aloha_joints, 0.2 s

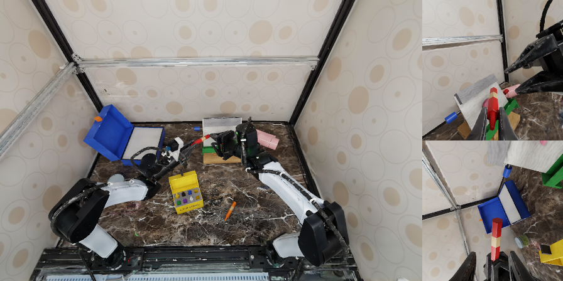R joints 25 79 63 -7 -19 92, 374 -71 295, 65 67 -36, -38 -13 -92, 38. L joints -33 94 40 64 17 6, 360 11 283, 63 -76 18, -74 -65 -15, 13. Camera -127 -55 897, 64 -1 -77, -1 -100 0
[-0.576, 1.641, 0.707, 1.122, 0.297, 0.101, 0.14, 0.441, 1.382, 1.106, -0.120, -0.334, 1.609, 0.41]

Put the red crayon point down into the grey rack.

[-0.576, 1.640, 0.709, 1.117, 0.297, 0.101, 0.00, 0.441, 1.393, 1.112, -0.121, -0.331, 1.609, 0.40]
